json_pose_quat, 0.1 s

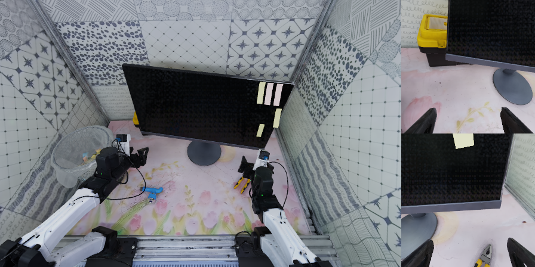R 317 -308 175, 95 -11 -29, -15 -98 -12, 88. L 349 212 224, 88 -25 -40, -18 -96 19, 74. Camera -103 -76 888, 63 1 -77, 0 -100 -2
{"right": {"position": [0.317, -0.308, 0.175], "rotation": [0.004, -0.797, 0.097, -0.596], "gripper": 0.088}, "left": {"position": [0.349, 0.212, 0.224], "rotation": [0.130, 0.837, -0.028, 0.531], "gripper": 0.074}}

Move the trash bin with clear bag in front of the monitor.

{"left": {"position": [0.346, 0.231, 0.267], "rotation": [0.083, 0.893, 0.000, 0.443], "gripper": 0.067}}
